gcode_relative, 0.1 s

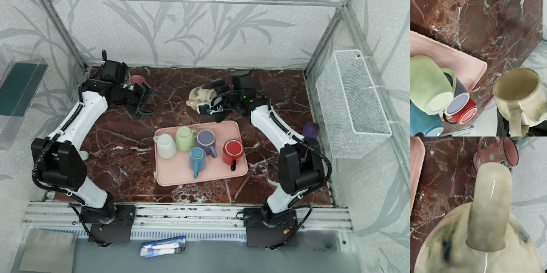R 395 -57 215, 42 72 -55, 64 19 74, 96. L 365 138 224, 28 -65 -70, 64 -42 65, 74. Camera -163 -46 989, 46 -1 -89, 2 -100 2

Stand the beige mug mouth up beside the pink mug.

T1 G91 G1 X1.0 Y1.6 Z-3.5 A3.3 B0.0 C0.6 S55.2
T2 G91 G1 X-1.2 Y-5.4 Z7.4 A-2.3 B1.4 C0.4 S75.7
